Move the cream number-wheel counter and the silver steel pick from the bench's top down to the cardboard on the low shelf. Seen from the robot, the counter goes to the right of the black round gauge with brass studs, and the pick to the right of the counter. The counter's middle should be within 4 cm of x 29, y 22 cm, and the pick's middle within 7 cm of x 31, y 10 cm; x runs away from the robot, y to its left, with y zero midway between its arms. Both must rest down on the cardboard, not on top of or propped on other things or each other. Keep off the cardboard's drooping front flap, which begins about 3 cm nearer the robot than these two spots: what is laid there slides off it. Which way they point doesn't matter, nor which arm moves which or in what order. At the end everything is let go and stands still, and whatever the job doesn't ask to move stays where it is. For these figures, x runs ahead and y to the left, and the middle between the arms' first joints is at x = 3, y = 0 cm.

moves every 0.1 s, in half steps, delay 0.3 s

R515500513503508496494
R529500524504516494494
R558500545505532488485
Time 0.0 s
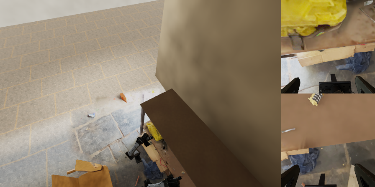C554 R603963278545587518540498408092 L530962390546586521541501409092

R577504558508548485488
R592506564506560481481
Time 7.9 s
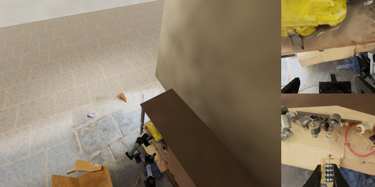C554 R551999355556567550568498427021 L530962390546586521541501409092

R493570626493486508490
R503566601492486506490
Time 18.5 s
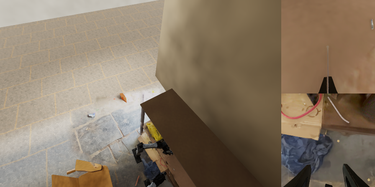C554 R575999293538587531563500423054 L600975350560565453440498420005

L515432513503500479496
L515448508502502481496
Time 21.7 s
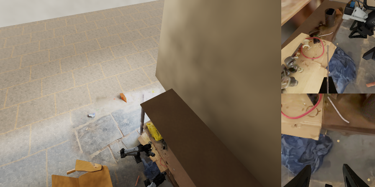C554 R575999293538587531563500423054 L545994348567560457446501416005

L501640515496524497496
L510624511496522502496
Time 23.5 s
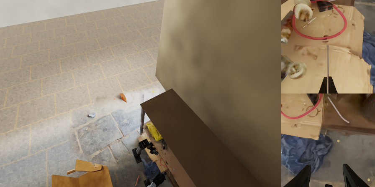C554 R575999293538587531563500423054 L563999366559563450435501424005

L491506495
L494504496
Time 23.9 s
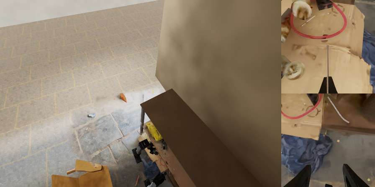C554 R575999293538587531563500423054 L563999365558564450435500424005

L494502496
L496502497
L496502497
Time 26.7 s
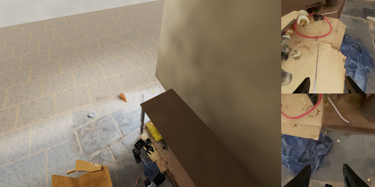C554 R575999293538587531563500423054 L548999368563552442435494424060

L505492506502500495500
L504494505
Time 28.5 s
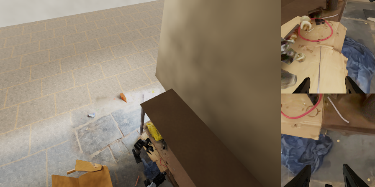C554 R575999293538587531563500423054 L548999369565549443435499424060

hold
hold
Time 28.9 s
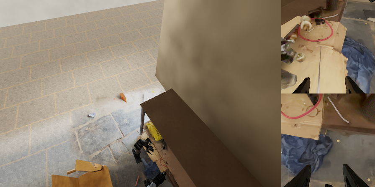C554 R575999293538587531563500423054 L548999369565549443435498424060

hold
hold
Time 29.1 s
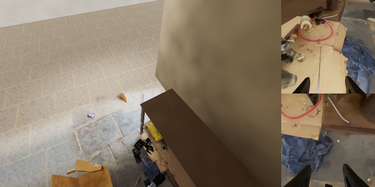C554 R575999293538587531563500423054 L548999369565549443435498424060

hold
hold
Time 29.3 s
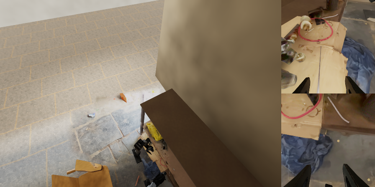C554 R575999293538587531563500423054 L548999369565549443435498424060

done
